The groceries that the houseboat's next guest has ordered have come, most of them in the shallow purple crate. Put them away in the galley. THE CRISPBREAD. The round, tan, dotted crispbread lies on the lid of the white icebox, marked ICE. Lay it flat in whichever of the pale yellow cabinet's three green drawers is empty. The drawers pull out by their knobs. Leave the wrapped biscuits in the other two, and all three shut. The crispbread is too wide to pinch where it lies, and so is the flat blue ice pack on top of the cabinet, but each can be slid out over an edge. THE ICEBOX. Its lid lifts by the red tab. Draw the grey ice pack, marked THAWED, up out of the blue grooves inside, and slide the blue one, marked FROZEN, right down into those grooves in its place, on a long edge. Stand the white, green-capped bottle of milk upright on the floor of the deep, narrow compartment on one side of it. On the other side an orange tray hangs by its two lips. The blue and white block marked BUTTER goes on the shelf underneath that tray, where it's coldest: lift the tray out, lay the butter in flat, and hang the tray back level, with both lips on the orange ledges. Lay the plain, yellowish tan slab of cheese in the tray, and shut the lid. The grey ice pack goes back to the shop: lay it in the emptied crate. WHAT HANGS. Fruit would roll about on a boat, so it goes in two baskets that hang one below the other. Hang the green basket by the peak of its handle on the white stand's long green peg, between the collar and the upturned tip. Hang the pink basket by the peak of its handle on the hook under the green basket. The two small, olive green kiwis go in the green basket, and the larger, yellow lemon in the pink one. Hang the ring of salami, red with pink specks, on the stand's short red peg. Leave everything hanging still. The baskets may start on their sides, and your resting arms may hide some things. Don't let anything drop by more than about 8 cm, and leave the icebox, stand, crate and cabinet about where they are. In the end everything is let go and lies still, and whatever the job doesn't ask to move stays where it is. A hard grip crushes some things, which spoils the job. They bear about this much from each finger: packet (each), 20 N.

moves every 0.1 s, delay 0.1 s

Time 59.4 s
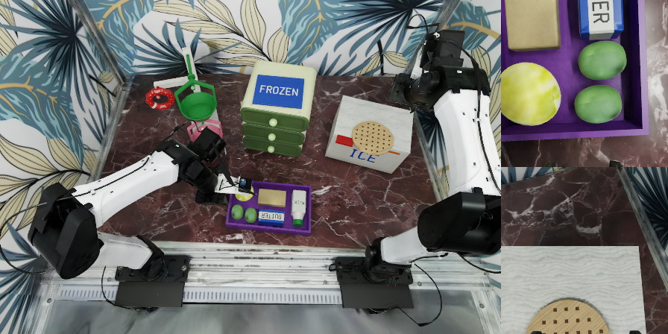C561 R597640379520577561595501468050 L481688326533594495481501402029

L505497494501501508500
L501496499501499505500
L498495502501498503500
L499496502502499502500
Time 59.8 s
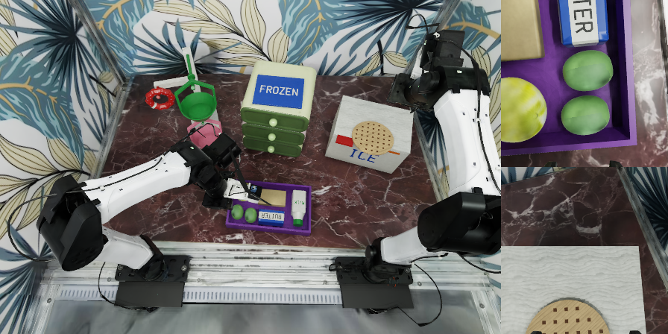C561 R597640379520577561595501468050 L482688324528596495480500402029

L500496502
L500495502
L501496502
L501496501
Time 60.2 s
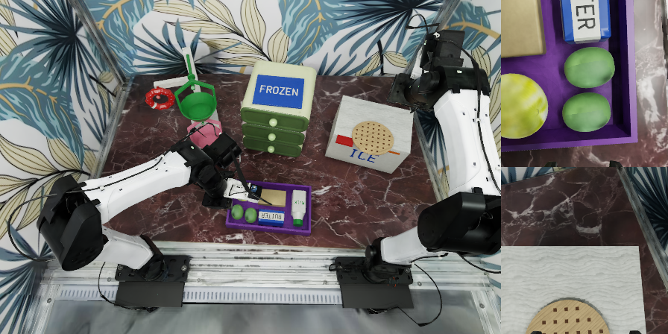C561 R597640379520577561595501468050 L482688324527596496481501402029

hold
hold
hold
hold
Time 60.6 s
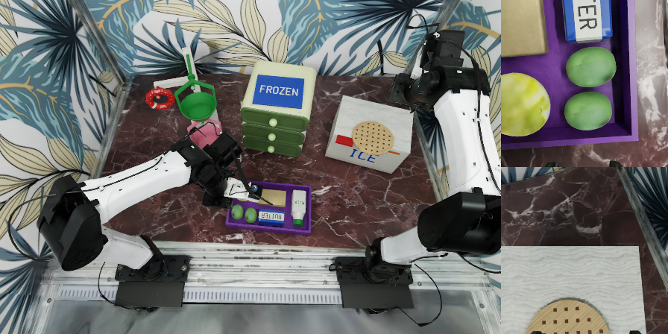C561 R597640379520577561595501468050 L482687324526596496481502402029

hold
L507511502501499498523
L514522505502499497523
L514531502502499498513
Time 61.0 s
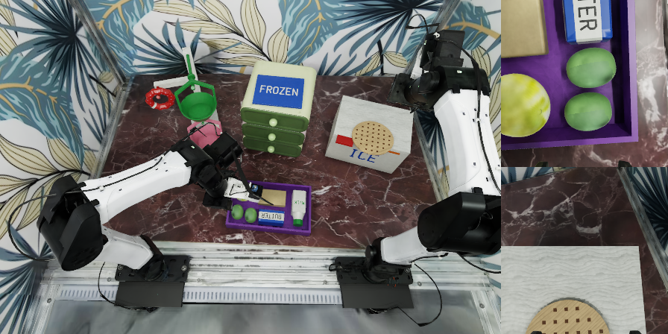C561 R597640379520577561595501468050 L483688325528596497481503402051

L510537499
L507533499500499500500
L507528501
L507525502
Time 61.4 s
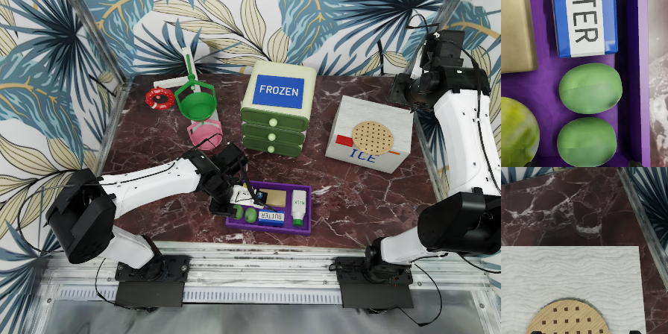C561 R597640379520577561595501468050 L486697324527596497481502402051

L506526500
L503524498499500501500
L500523496
L499517497
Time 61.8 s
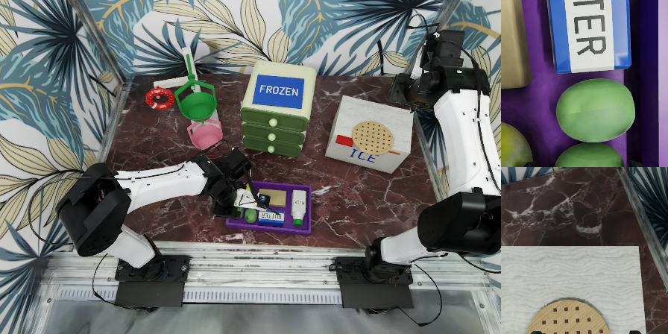C561 R597640379520577561595501468050 L487703324527596497481502402051

L497513497
L498509498
L497509497
L496509497
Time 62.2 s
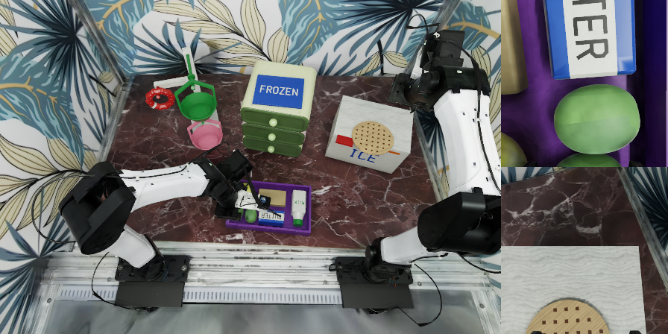C561 R597640379520577561595501468050 L488704323527596497481502402052

L496509497
L497507498
L498504499
hold
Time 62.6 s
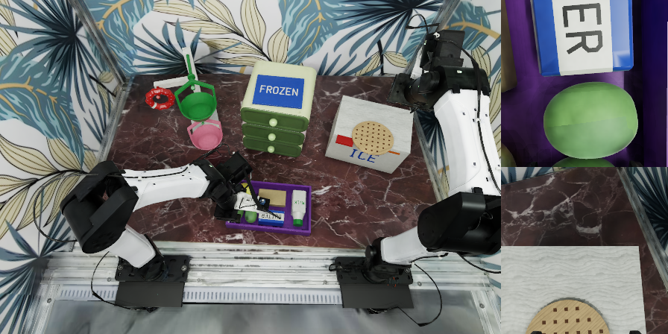C561 R597640379520577561595501468050 L487706323526596496481501402052

hold
hold
L499500500499500501495
L499500499499500501495
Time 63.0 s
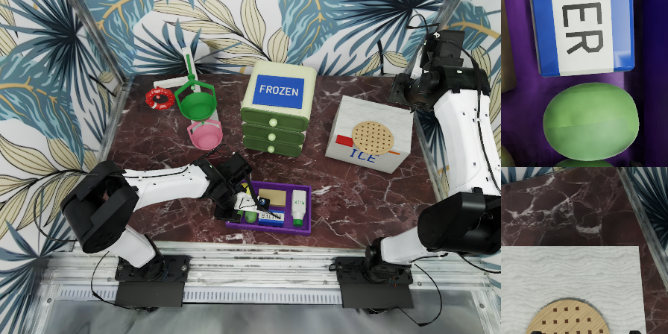C561 R597640379520577561595501468050 L487706323526596496481501402050

L499500500499500501494
L500499500500500500494
L500499500500500500494
L500499500500500500494
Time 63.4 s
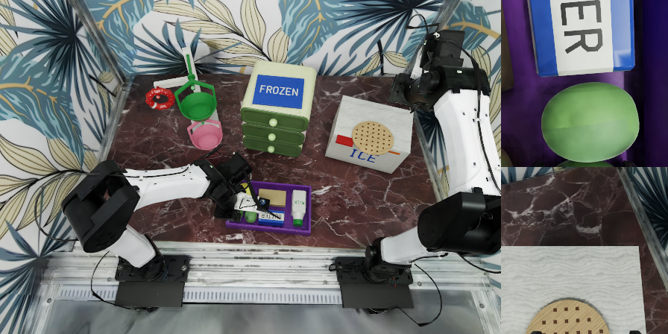C561 R597640379520577561595501468050 L487706323526596496481501402043

L500499500500500500495
L500499500500500500495
L497485497498499502507
L492471494497499504500
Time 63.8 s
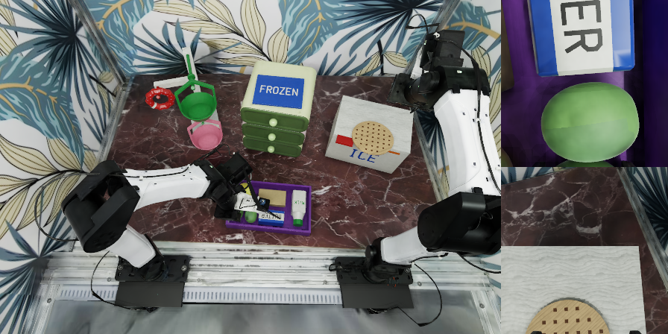C561 R597640379520577561595501468050 L486706322525597495481500402042

L494455502501493500500
L497444510506488495500
L496450517509482491500
L495459522511477490500
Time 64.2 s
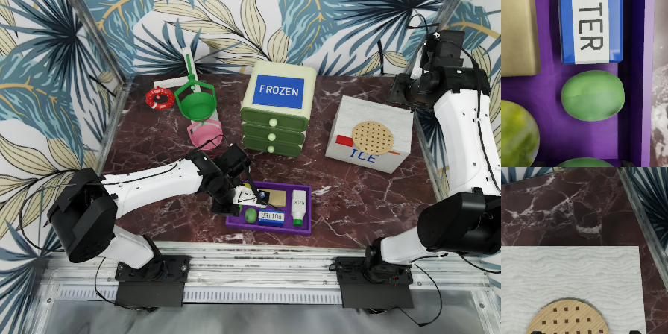C561 R597640379520577561595501468050 L486692324529596501489505401042

L490469527512472489500
L488471529513469488500
L487473531514468486500
L487472532515467485500
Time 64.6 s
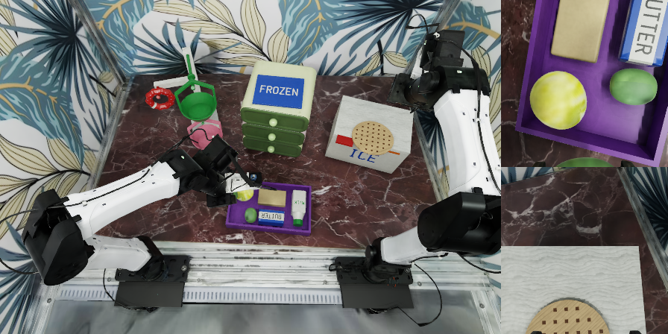C561 R597640379520577561595501468050 L482683331536591521517516403042

L487471534516467484500
L487469535517466484500
L487468536517465484500
L486467536518465484500
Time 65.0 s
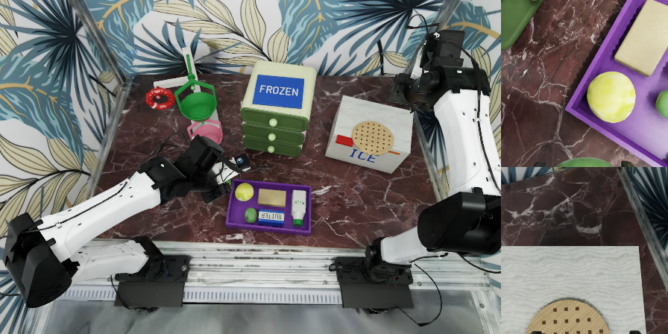C561 R597640379520577561595501468050 L478675338537582543547524415042

L485467535518465483500
L484465535519465483500
L484464534519465482500
L483462534519465482500
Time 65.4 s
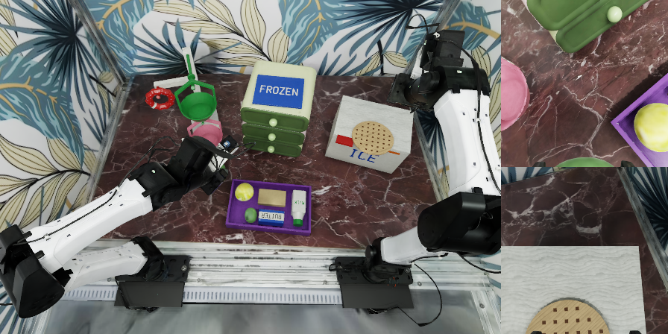C561 R597640379520577561595501468050 L474668347529570565574526438042

L483463532520465482500
L483462530520466482500
L483461530521466482500
L482461529520466482500
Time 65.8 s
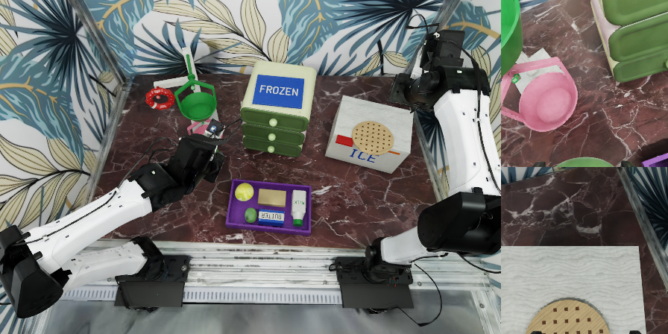C561 R597640379520577561595501468050 L469661354514557581592522468042

L483460529521466482500
L483456528521466481500
L485455527521468482500
L486457525520470483500
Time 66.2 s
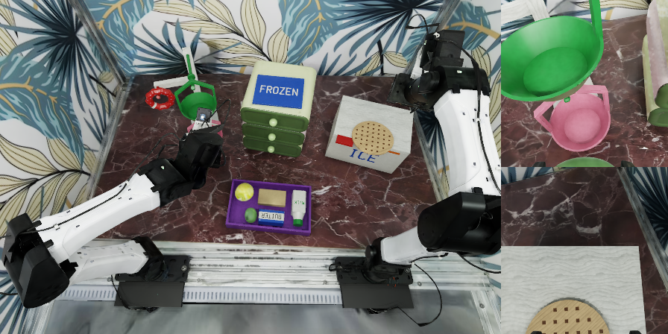C561 R597640379520577561595501468050 L465655362494546589599514499042

L490465520517477487500
L493472516513483490500
L495478510510489493500
L496481506508492494500
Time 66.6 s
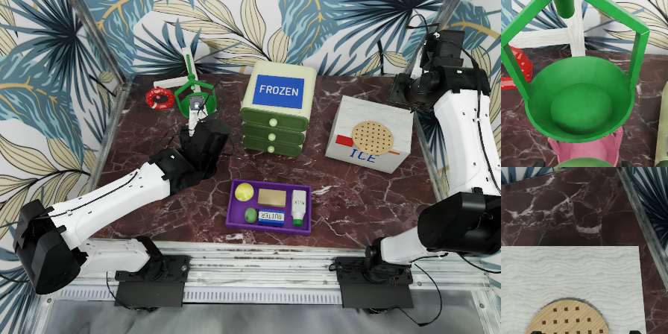C561 R597640379520577561595501468050 L464649367483539591598506517042

L497483504507494495500
L497485503506496496500
L497486503506496497500
L498487503505497497500
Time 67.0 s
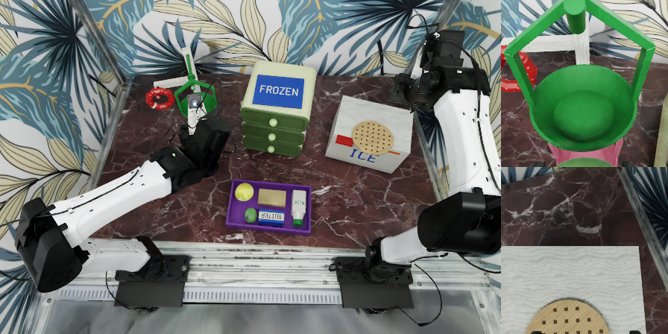C561 R597640379520577561595501468050 L463648367481537591598503519042

L499488503505497497500
L499491502504498498500
L500495501
hold
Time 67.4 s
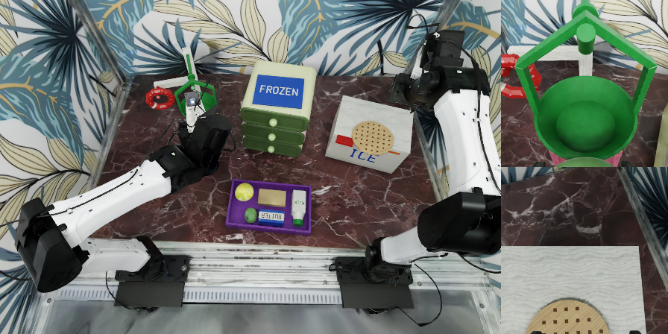C561 R597640379520577561595501468050 L463645368479534592598500522042

hold
hold
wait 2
L501500513500503500500
L501499526501504500500
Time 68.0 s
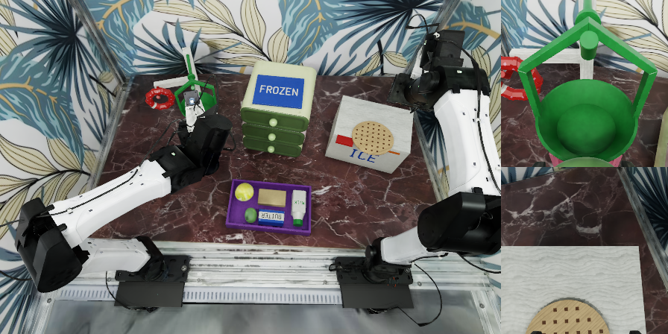C561 R597640379520577561595501468050 L463645368479533592597499522042

L499501537500504500500
L498502542500505501500
L499499539500505500500
L499498535500505500500
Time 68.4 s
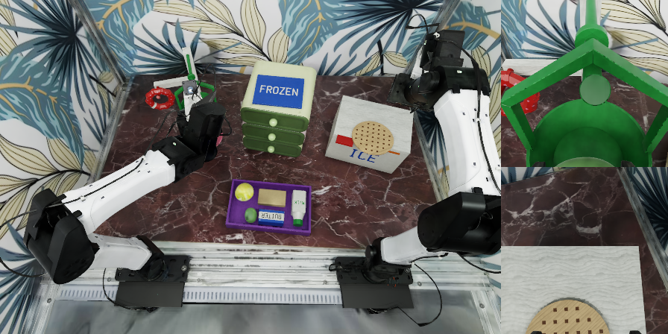C561 R597640379520577561595501468050 L459646380477533592597500524042

L501500527501504499500
L502504522501504499500
L502510516500503500500
L500513513499503501500
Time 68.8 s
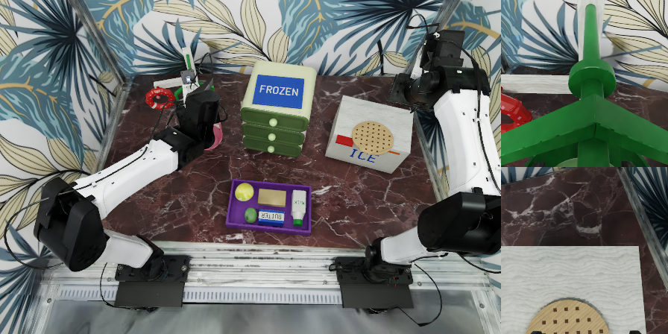C561 R597640379520577561595501468050 L459647387478533592597499524042

L501510508498503501500
L501508505498503501500
L502507503498503501500
L502507502498503501500
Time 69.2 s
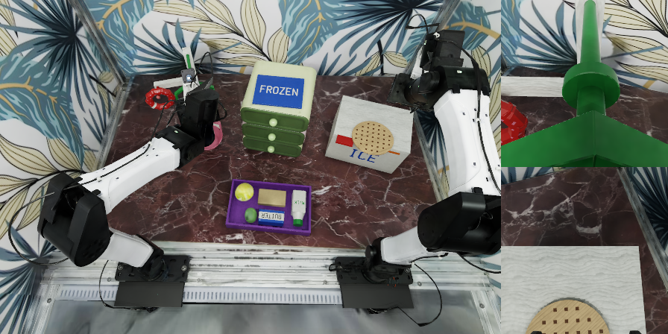C561 R597640379520577561595501468050 L458648388478533592597499524042

L502507502498502501500
L502507502498502501500
L501507502
L501505501
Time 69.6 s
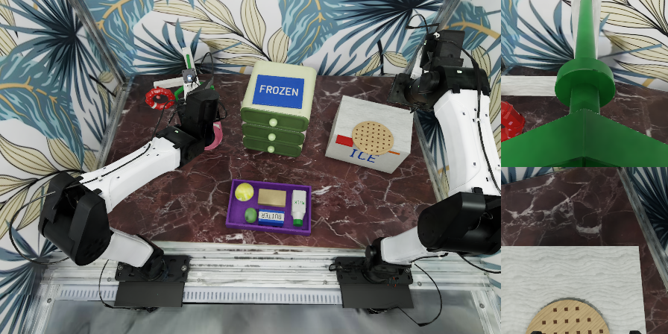C561 R597640379520577561595501468050 L459649389479533592597500522042

L500503500
L500502500
L500502499
L500502499
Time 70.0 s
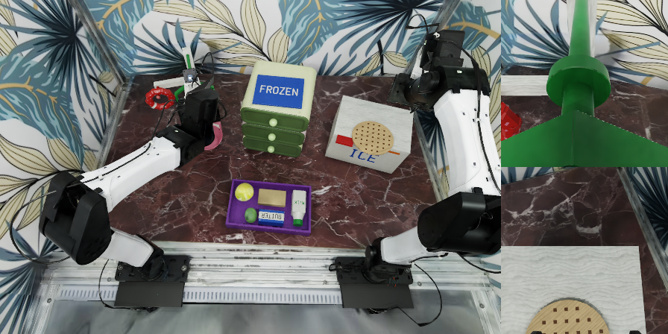C561 R597640379520577561595501468050 L459649389480534592598500521042

L499502499
hold
hold
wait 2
L500500500500500500514
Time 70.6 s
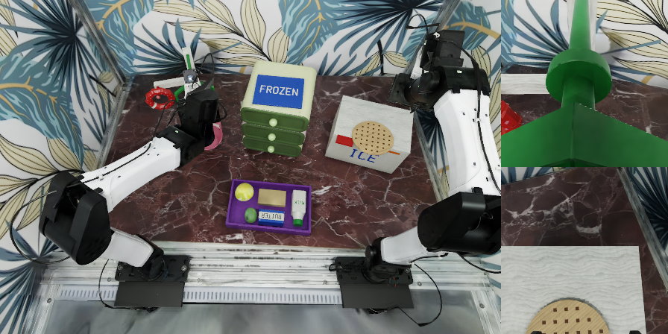C561 R597640379520577561595501468050 L459650389480534592598500521042

L500500500500500500510
L500500500500500500505
hold
hold
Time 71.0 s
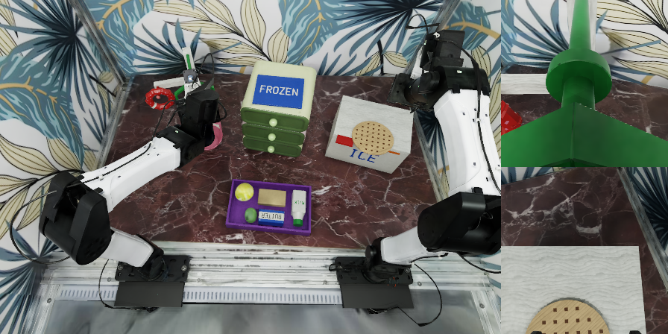C561 R597640379520577561595501468050 L459650389480534592598500521053

hold
hold
L499499491499499501500
L499497481497498502500
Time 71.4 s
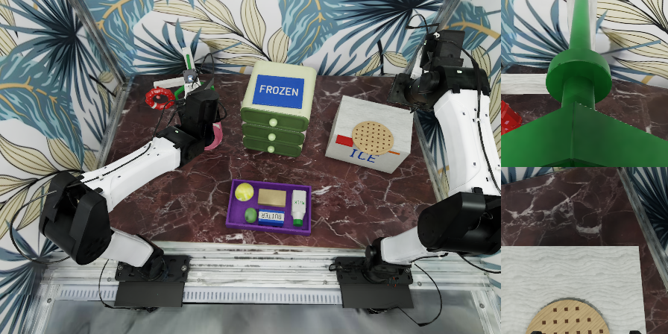C561 R597640379520577561595501468050 L459650389480534592598501521053

L504490467496501503500
L509481456497504504500
L514484456495511507500
L515493461492516511500
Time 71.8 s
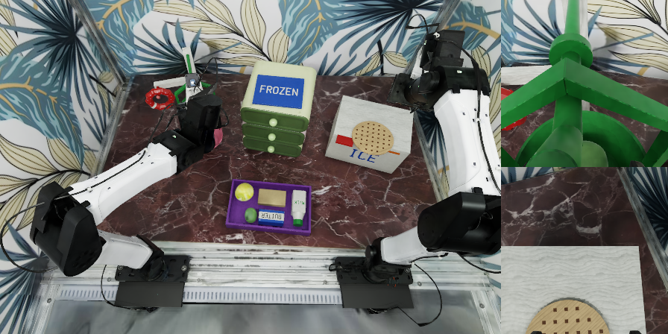C561 R597640379520577561595501468050 L462645379484535592599503515053

L514507468488521516500
L518516470486526519500
L520520467484531521500
L523520465483534522500
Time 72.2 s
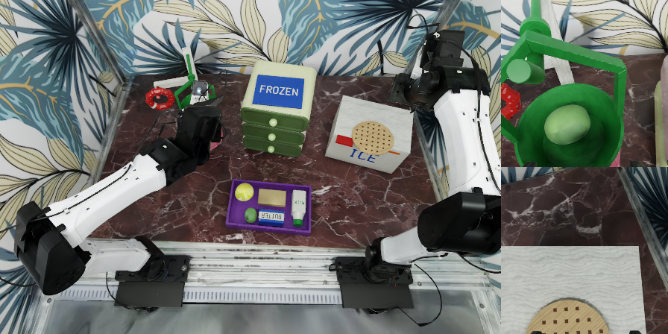C561 R597640379520577561595501468050 L466647370497543590598519494053

L524520463483536522500
L524521462483537522500
L523521461483537522500
L523520461483537521500
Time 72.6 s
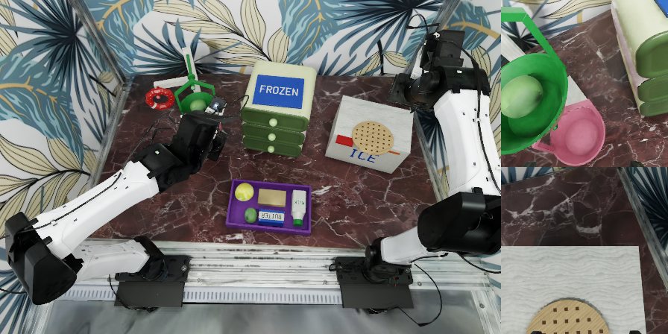C561 R597640379520577561595501468050 L472654361515558580584535459053

L523517461484537521500
L523514462485537519500
L523515463485537519500
L521519463484537520500
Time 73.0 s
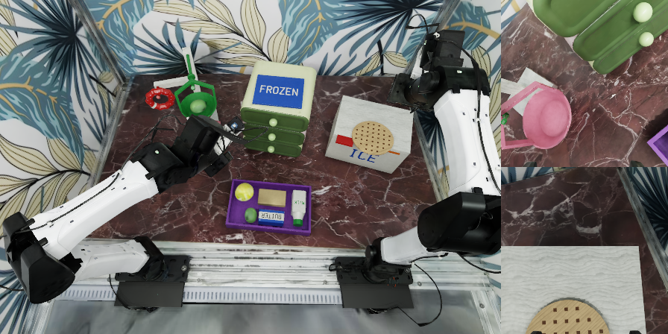C561 R597640379520577561595501468050 L477660351526573563557541429053

L521521463484537520500
L520521462484537520500
L520522462485536519500
L519522462485536519500
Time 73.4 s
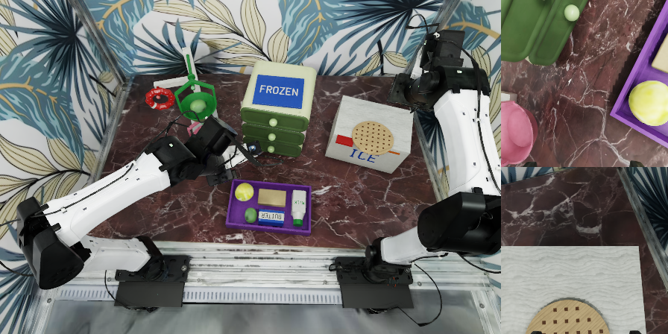C561 R597640379520577561595501468050 L483668342526587542521537410053

L518523463484536519500
L517524463484535519500
L517525463484535519500
L516526462484535519500
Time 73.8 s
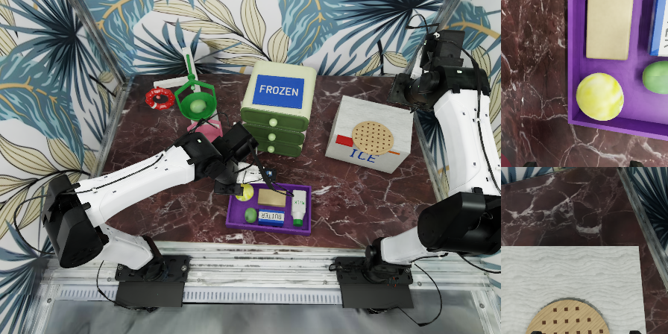C561 R597640379520577561595501468050 L489677333517596521482524405053

L515523466485531517500
L513520469486527515500
L510514476489520511500
L507509480491514508500
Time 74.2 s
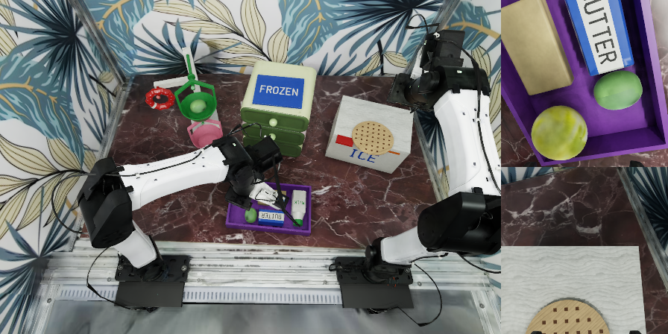C561 R597640379520577561595501468050 L495686326505600507454508412053

L503502485493509505500
L501497488495505503500
L499495490496503502500
L499495490496502502500
